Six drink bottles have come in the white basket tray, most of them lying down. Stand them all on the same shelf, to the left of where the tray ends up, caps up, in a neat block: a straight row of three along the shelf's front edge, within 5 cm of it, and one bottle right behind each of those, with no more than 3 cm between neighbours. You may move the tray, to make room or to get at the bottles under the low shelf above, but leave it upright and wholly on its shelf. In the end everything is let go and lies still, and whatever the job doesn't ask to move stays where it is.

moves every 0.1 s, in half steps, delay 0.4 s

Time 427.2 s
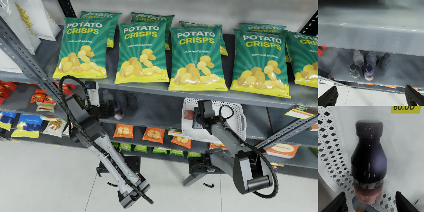C560 R551715359490583555490554416071 L441651346503555584600497498093

R502504494
R502504496
hold
hold
hold
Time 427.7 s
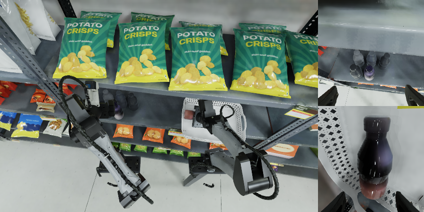C560 R551712360489582556489555417071 L441651346503555584600497498093

hold
R503510510492502502500
R505520520486504503500
R505532528478504503500
R503534528478502503500
R501530524482500505500
R499518518490498504500
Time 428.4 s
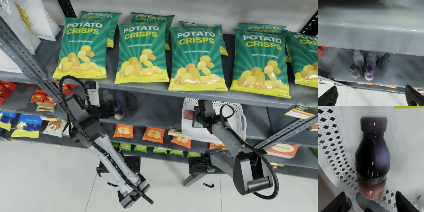C560 R551713360489583554488553416071 L441651346503555584600497498093

R499516514492498502500
R499516512492496500500
R501518512492496500500
R503520512492496500500
R502522508490496501500
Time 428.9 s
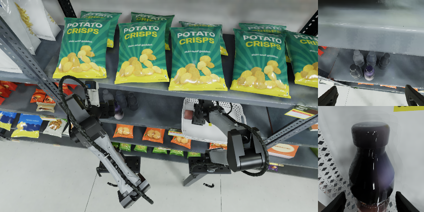C560 R552719364488590542484540410071 L441651346503555584600497498093

R501520510492496500500
R500514506494496500500
R500510504
R502506502
R502506502
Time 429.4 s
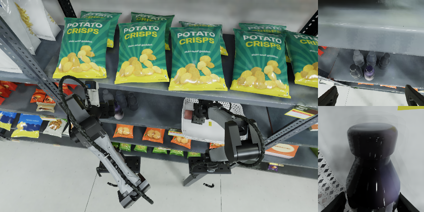C560 R552722366487592536484534407071 L441651346503555584600497498093

R502506500
R502508500
R502506500
hold
hold
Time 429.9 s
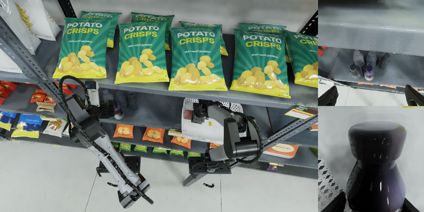C560 R552723367486593535484533407071 L441651346503555584600497498093

R500500502502500500465
R500500502502500500465
R500498502502500500479
R500498502502500500479
R500498502502500500479
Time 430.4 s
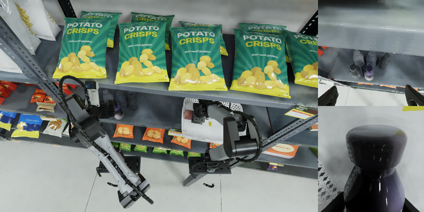C560 R552724366487593534486532406064 L441651346503555584600497498093

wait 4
R500482494510500497490
R499466488518498497490
R501444476532494492490
R503428474541490488490
R504426470543486484490
R511430471543484480490
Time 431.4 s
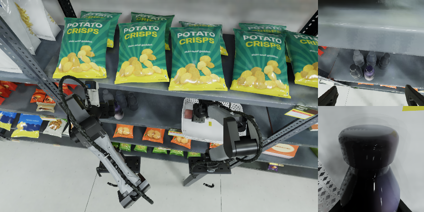C560 R552723366486593535486533407057 L441651346503555584600497498093

R511440471539482476490
R509446472537478472490
R501448480535474472490
R495444486535472470490
R486442495535470470490
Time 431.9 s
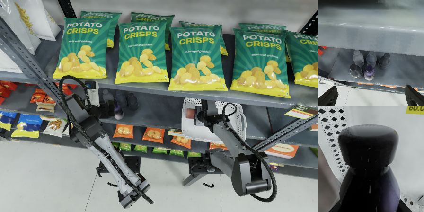C560 R552709361487580559495559419057 L441651346503555584600497498093

R478440499535468470490
R470442506535468470490
R466438510535468472490
R455438518537468472490
R447432527539468472490
